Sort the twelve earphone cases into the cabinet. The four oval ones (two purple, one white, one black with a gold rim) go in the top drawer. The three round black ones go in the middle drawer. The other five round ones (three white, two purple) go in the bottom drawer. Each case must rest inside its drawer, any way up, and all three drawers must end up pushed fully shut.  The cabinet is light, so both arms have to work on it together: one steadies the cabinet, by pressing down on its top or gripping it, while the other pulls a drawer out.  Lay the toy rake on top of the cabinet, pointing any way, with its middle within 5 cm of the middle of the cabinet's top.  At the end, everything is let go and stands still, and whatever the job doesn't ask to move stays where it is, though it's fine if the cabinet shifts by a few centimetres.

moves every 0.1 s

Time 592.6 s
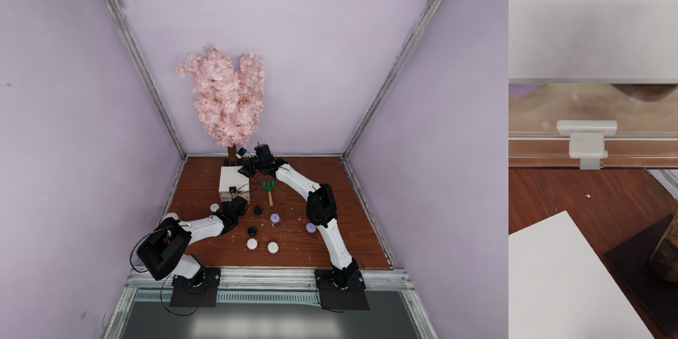C551 R481679393428557540548500588047 L473704355496560580600501504062

R493519500 L500502511
R493521499 L500501511
R494522498 L500499510
R494522498 L500497508
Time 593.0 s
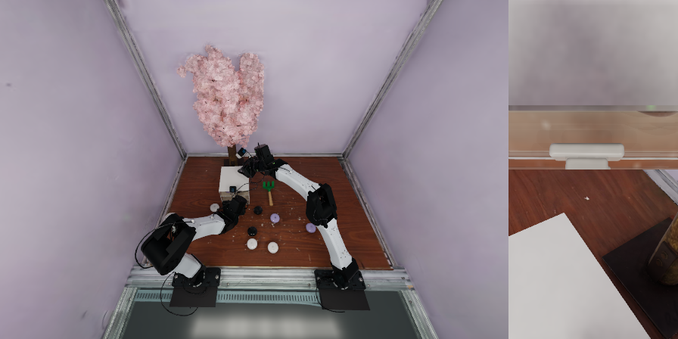C551 R481679393427556540548499588047 L473706357496560580600501504062

R494520498 L500496506
R494519498 L500497504
R494519498 L500498504
R494519498 L499498503
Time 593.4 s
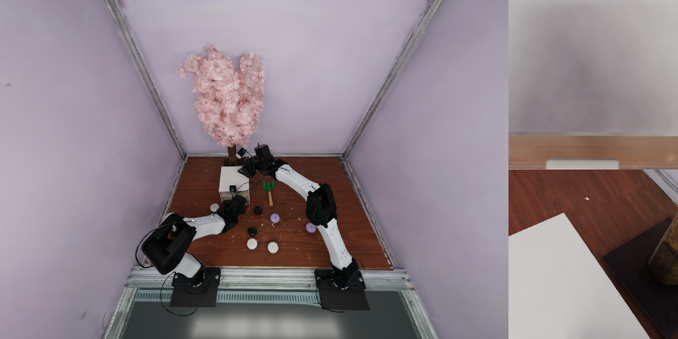C551 R481679393427556540548499588047 L473705358497559581600500504062

R494520498 L499499502
R494520498 L499498502
R494520498 L499498502
R494520498 L499499502
R494520498 L499499502
R495518497 L499499502
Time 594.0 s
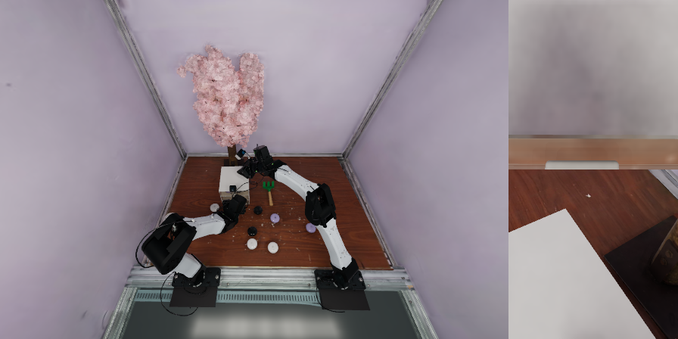C551 R479682393428557539547499588047 L473705358497559581600500504062

R498512498 L499499502
R500503500 L499499501
R501498501
R501498501
